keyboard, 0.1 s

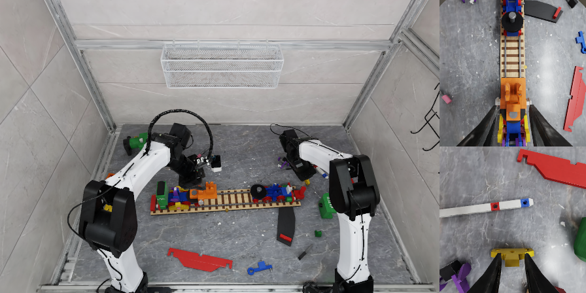R 357 846 564, 48 86 19, 37 0 -93, 34. L -55 736 454, 50 86 3, 6 0 -100, 46. Camera 888, 1 77 64, 100 -1 0

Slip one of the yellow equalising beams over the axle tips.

L> x1
